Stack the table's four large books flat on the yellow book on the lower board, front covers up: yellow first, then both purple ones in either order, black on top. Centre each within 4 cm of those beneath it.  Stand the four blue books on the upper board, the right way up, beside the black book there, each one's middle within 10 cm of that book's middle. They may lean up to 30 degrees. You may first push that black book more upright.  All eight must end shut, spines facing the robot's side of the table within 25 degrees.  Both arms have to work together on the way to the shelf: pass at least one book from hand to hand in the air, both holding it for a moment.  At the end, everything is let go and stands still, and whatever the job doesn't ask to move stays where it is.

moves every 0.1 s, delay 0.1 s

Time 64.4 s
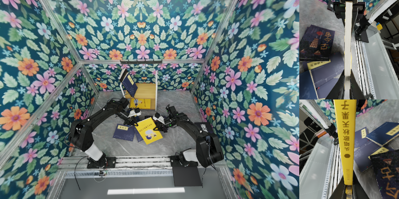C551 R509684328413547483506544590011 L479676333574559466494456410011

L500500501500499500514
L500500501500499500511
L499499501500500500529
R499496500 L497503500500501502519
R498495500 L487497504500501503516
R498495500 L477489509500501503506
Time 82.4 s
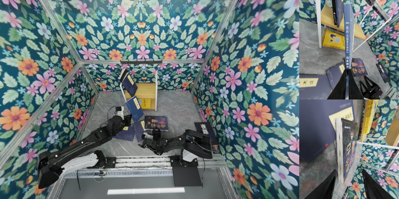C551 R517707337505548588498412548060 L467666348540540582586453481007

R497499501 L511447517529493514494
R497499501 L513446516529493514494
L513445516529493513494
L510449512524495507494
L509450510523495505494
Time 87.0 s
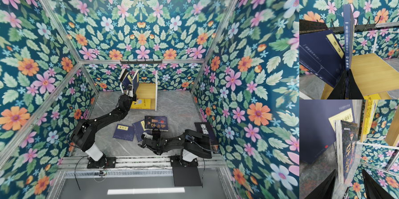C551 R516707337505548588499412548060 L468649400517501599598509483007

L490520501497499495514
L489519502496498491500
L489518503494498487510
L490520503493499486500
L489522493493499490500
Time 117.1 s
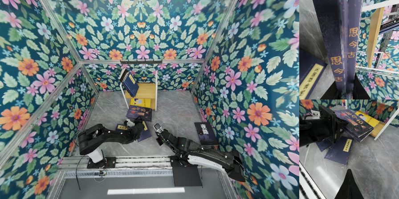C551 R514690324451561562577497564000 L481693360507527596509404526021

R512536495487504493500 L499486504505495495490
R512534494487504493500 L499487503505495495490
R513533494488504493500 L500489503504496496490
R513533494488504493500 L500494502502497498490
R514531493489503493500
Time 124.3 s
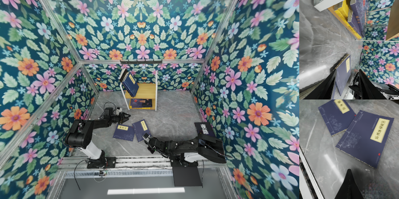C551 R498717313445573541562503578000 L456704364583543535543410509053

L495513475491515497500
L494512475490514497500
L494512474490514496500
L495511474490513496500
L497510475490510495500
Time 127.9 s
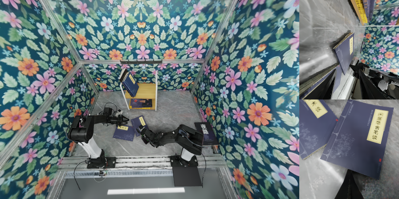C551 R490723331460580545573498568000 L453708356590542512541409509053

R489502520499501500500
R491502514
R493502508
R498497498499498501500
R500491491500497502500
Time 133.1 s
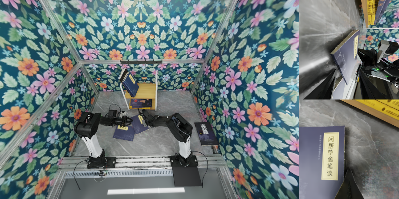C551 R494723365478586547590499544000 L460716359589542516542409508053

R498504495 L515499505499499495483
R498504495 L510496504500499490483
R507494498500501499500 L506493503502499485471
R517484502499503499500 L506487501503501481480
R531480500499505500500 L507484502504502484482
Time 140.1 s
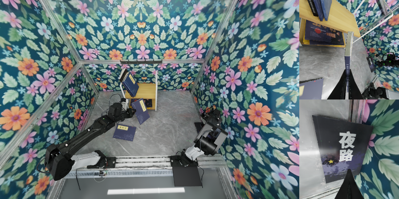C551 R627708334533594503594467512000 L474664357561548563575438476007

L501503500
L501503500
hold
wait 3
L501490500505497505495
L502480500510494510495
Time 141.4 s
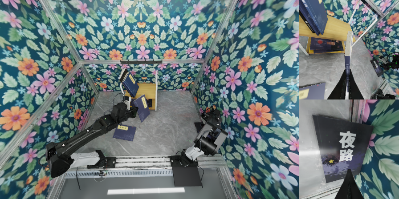C551 R627708334533594503594467512000 L479654356552545572583452470007

L487471510518484522495
L487469509518484521495
L487467508519484521495
L487466508519484521495
L487465508519484522495
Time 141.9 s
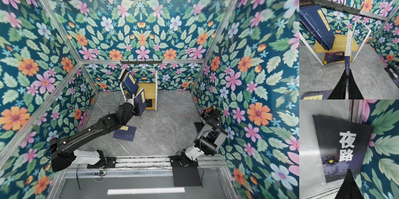C551 R627708334533594503594467512000 L480642357531536588595482474007

L487474507514487516495
L487482505509490510495
L488489504506493505495
L491491503504495503495
L494492503503496501495
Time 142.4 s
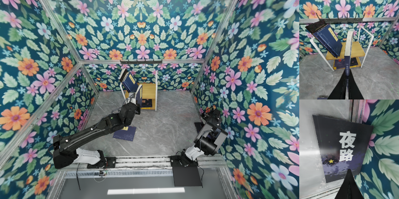C551 R627708334533594503594467512000 L479636359517529594598500482007

L494494502502497500495
L496494502502498500495
L497495501
L498497501
L499498500
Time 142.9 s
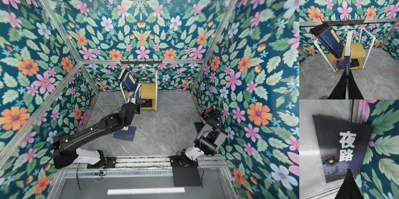C551 R627708334533594503594467512000 L478635359515527595599502484007

hold
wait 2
R511509499500500497500 L499499515501500499495
R521518499500500495500 L499500530502500499495
R527524499500500493500 L500501539
R521528497499500495500 L504503543502502499495
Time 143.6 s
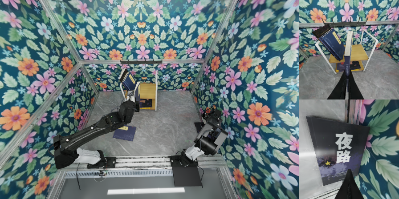C551 R630710335535593504593464511000 L476634364512525596599501487007

R513525499499499496500 L508503543503504499495
R508519500 L509501541503505499495
R506519500 L509499542504505498495
R505521499 L509498543504506498495
R503522497 L509498541504506498495
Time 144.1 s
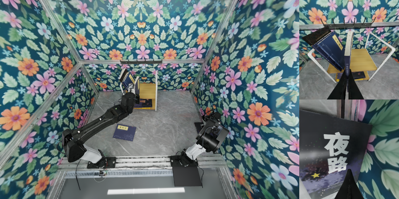C551 R633716335539592505591461511000 L475635382510522597599502489007

R503524497 L504500541504505498495
R503526496 L500501541504505498495
R503521496 L492501531503505498495
R502516496 L486501520502505499495
R500513495 L485502510501506499495
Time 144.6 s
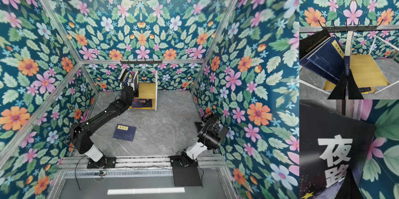C551 R635722336540592506591460511000 L471636397511519598599501489007

R499511495 L484504506501505499495
R499510495 L488511502500504500495
R499510494497500501500 L492516499500503501495
R494496494497501502500 L495520499
R491479496 L496523499
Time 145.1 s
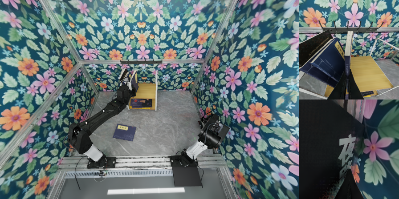C551 R634724335540592505591460511000 L468637399515516597599499485007

R481467497 L494520500497500499514
R475457500 L493516500496500496500
R478462503 L492513500496500496500
R473466503 L494513499496501494500
R468470499 L497513498496502493500
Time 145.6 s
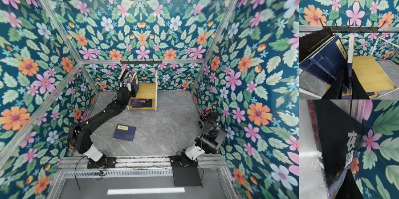C551 R628714334539592503591461513000 L466639400515515598599497486019

R464470499 L497513498495502493500
R474475499 L498512497496502494500
R479481496502503495514 L498511487496502496500
R482486495502504491512 L498511480496503497500
R482487496503503488509 L497510475496503498500
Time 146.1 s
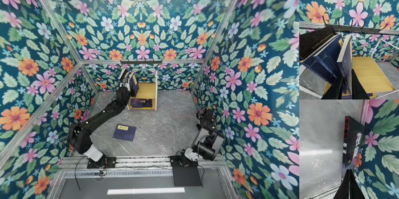C551 R618707334540591503590459513008 L465639400514515598599491487019

R488490497503503491500 L499509481497503499500
R496493498503504491514 L502512483496503499500
R500495499503504491514 L504516485495503500500
R499496500504503490508 L503518484495502500500
R500494501505503490500 L501516484495502501500
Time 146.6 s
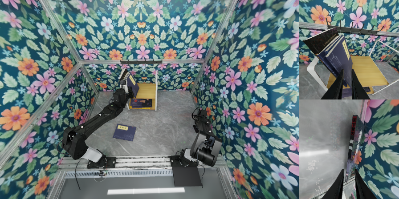C551 R614706332549587503586451513026 L463637394515514598598489486019

R501493502505503490500 L500515485495502501500
R501492503505503491500 L500515486495502501500
R501493503505502491500 L501518486495502501500
R501493503505502493500 L502521488494502501500
R501493503505502495500 L502521491494502501500
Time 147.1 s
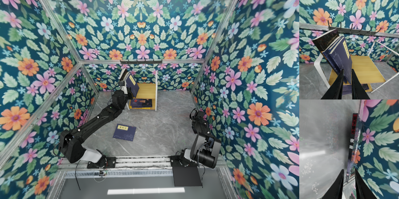C551 R613707332556583504582444511026 L463636390515513598598488486019

R501492503504502496500 L502519494494502501500
R501492503504501497500 L502519494494502501500
R500493503503501497500 L502519494494502502500
R500493503503501497500 L502519495494502502500
R499495502503501498500 L503517495495502501500
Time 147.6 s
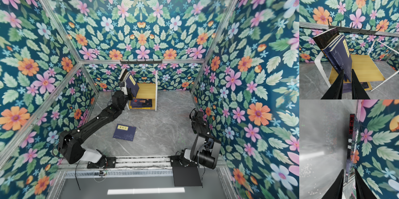C551 R614707332558581505581442510026 L463637390515513598598488486019

R500497501 L503512497497501501500
L503506498
hold
hold
hold
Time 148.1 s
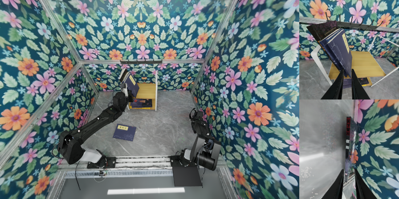C551 R614705332560580506579440507026 L463641388516518597598489486019

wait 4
R498502499501500495515 L498495486500501500507
R497504498502500489515 L495491471500501500507
R497503498502501486508 L494490465
R499500499504502482516 L493499463500505504508
R501498501507504478515 L493512465499509509508
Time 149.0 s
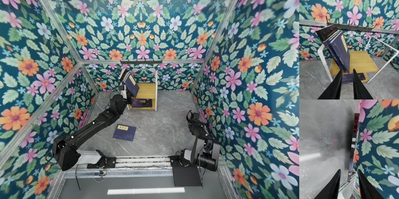C551 R611708331566575507574434510045 L463637380520516597598488482027

R503497500506504482508 L496530471497514515507
R506494501506504488500 L502534476497519518500
R508491503505504493500 L506534481498522519505
R506494502503503496500 L507535483498523520500
R504497500501502497500 L506534482499523520506
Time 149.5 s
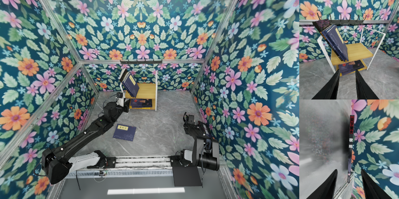C551 R611708331577564510563423506056 L461643369532520593595499467037

R503498500 L507533481499524520500
R502499499 L506533480500525519506
L506533479500525519500
L506534478499526519505
L507534477499526519500
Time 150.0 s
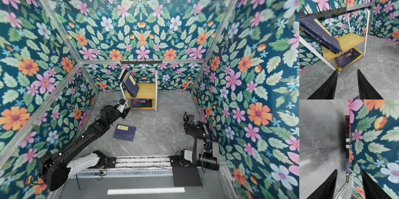C551 R612707331579561509561421504056 L462656361552531580579518441047

L506534477499526519505
L505536476499526519500
L504536476499526518506
L503536475499526518500
L503537475499526518506
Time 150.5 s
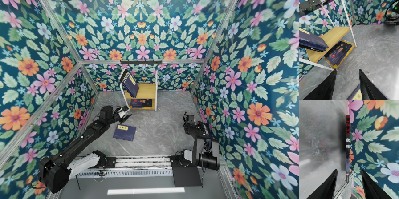C551 R612707331579561509561421504056 L463665354565544562554532422054

L503538475498526518500
L502540475497526518505
L501540475497525518500
L500537475498525518506
L500534475498525517500
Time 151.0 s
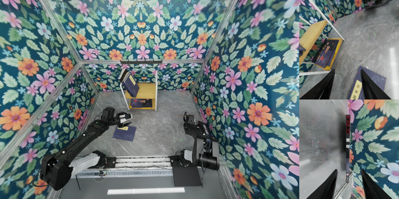C551 R612707331579561509561421504056 L464677346569559542522539410062

L500532475498526517505
L501530475498526516500
L502527475499526516506
L502528474498527515500
L501528474498526516506
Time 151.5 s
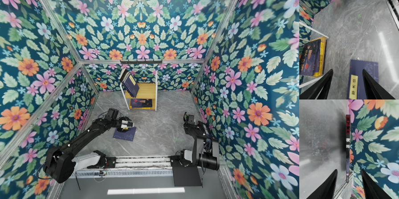C551 R612707331579561509561421504056 L464689338564573522488538408071

L499529476498525516500
L499529475499525517505
L497529477499524517500
L496529477499524518505
L495529478498523518500
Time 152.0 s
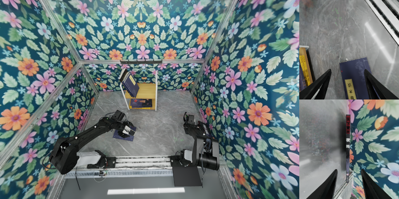C551 R612707331579561509561421504056 L465699330555584505457533416078

L495530478498523518506
L494530478498523518500
L493529478498523519506
L493528479498522518500
L492520485498516514500
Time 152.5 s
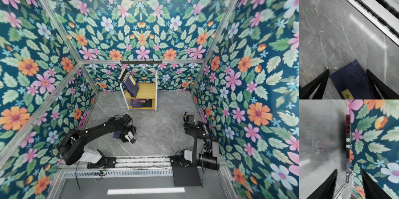C551 R612707331579561509561421504056 L466711321535593490427520435087

L491519491495510512500
L491518495493505511500
L493519495491503510500
L493517494491502509500
L493512493492502507500
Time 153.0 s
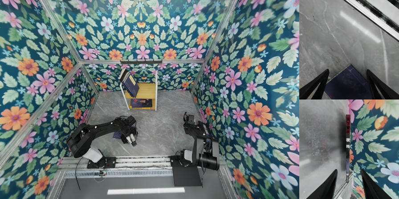C551 R612707331579561509561421504056 L465718320523596485419510442088

L494510494493501506500
L494509493493501506500
L494509494493501506500
L494508494493501506500
L494507494494501506500
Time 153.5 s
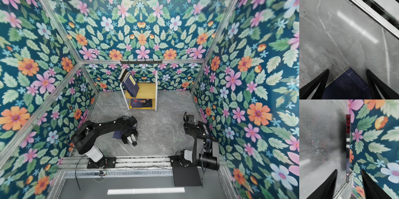C551 R612707331579561509561421504056 L465721320520596481419505442088

L493506493494501505500
L493506493494501505500
L493507493493501506500
L493506493493501505500
L493506493494501505500
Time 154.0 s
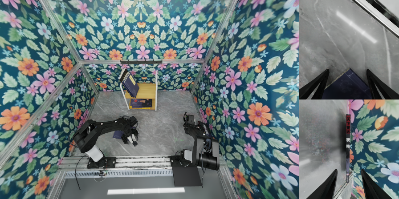C551 R612707331579561509561421504056 L465722320518596480419503442088

L493505493495501504500
L493505493495501504500
L493505493495501504500
L493505493495501504500
L494505493495501504500
L494505493495501504500
L494504493496501503500
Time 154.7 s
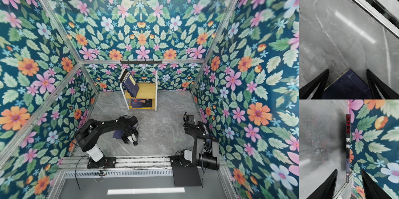C551 R612707331579561509561421504056 L465722320517596478418501442088

L494504493497501502500
L494504493497500502500
L494504493497500502500
L494504493497500502500
L494504493497500502500
L494504493497500502500
L494504493497500502500
R505507501 L494503493497500503500
R510514502 L494501493497500503500
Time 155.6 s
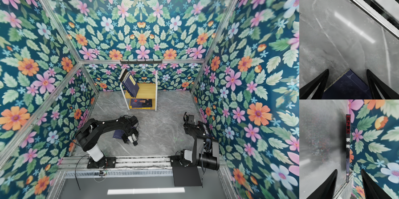C551 R612707331579561509561421504056 L465722320516596477418500443088

R515515504 L491501499498500502500
R518510507 L487501505
R520504511504498499495 L484501510
R520502513504498499495 L482501515
R520503512504498499494 L483501519500497502500
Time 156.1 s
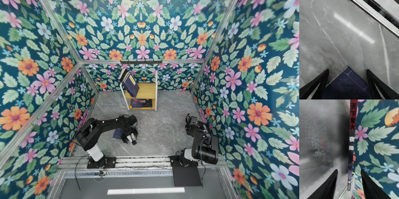C551 R617713330578562506562422505053 L463722321517595475417500444088

R521503512503497499500 L484501521501495503500
R521502512503497499500 L485501524502493503500
R521503512503497499500 L486501527502491504500
R513503512503497499483 L485501530502489504500
R506502511504497499483 L485501532503488504500
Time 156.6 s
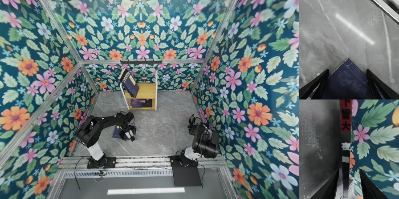C551 R624717331578563505563422505045 L460722327520594473420499439088

R501501511504497499476 L484501533504488504500
R498502509504498499484 L483501535504487504500
R499502507503498499484 L482502537505486504500
R501499506503499499492 L481502538505486504500
R502496507503499499488 L480502539505485504500
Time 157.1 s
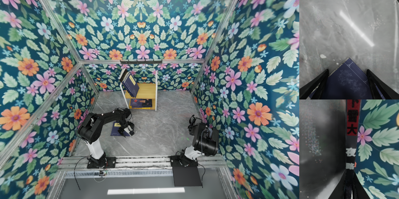C551 R624718331577563507563422505012 L455722336523594474429498430089

R503494507503499498490 L479502538504485504500
R498486506501498498491 L478502537505485504500
R495479506501498498491 L478502535505486504500
R492475506500498499491 L480503532505488505500
R494478507 L484503526505491505500
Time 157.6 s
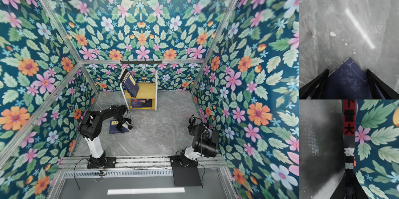C551 R623716331577563507563422504010 L449722345527594477440497420089

R496479507 L485503524505492505500
R498480506503500498491 L485503523506492505500
R498479506503501497491 L485503524505492504500
R499478507504501497491 L485503523506492504500
R499478509504501496491 L486503523505492504500
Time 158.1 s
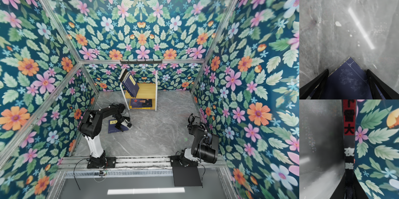C551 R620713331576565507564424507010 L447722349527594478445496416089

R500477508504501496491 L486503522506493504500
R500476509505501496491 L485503523506492504500
R502478508505501496491 L487503521506493505500
R503480509505501495491 L488503520505494505500
R505482509505501495491 L490503518505495505500
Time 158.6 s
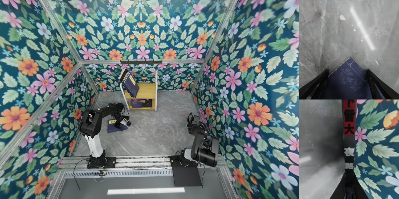C551 R618711330575566507565424508010 L445722351528594479449496414090

R505482510505501495491 L490503517505496504500
R506482510505501495491 L491503516506496504500
R506482510505501495491 L491503516506496504500
R506484509505502495491 L492503515505496504500
R505488506504502496491 L493503512505497503500
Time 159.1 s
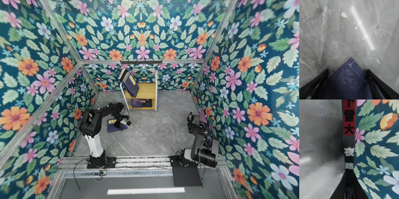C551 R618709332576565508564424507010 L444722352527594480451496413090

R503493503503501497491 L494503511504498503500
R502496501 L496502508503499502500
R501498501 L496502508503499502500
L496502507503500502500
L498502506503500501500
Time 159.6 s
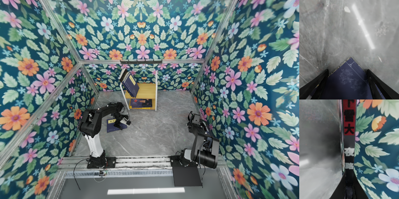C551 R619706333578562509562421504010 L443722354526595482453496412090

L499502504
R500502499 L499502504
R499502498 L499502504
R499503498 L499502504
R499503498 L499502504
